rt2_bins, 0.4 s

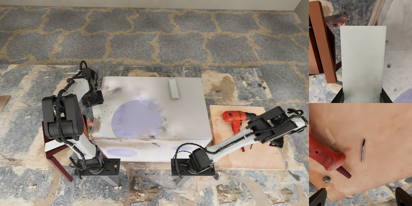R 160 -658 103, 3 7 -100, -53 -85 -7, 93. L 316 282 216, 17 10 -98, 34 -94 -3, 40. Camera -186 -30 1007, 55 -1 -84, 0 -100 2

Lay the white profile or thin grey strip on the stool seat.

0 128 128 128 128 128 128 1 122 173 121 127 128 132 255
